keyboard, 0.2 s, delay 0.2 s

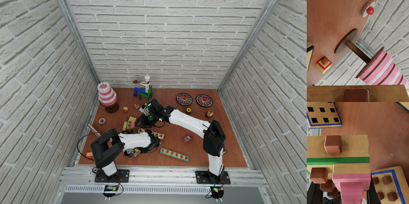R -83 721 372, -75 66 -8, 63 74 22, 40. L -156 765 343, -66 37 65, -63 -75 -21, 64. Camera 889, 1 79 62, 100 -1 0

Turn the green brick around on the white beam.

R> a4 f4 x1 L> x41
